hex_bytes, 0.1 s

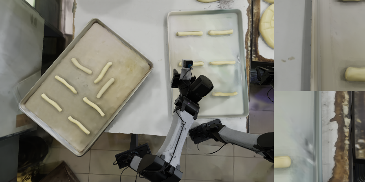R 651 670 149, -4 66 75, 100 2 4, 40. L 213 660 134, -4 64 77, 100 1 4, 38. Camera 802, 0 100 5, 100 0 0

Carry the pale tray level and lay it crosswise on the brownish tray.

77F80490C8037F780695B7867F391780A7F580597C
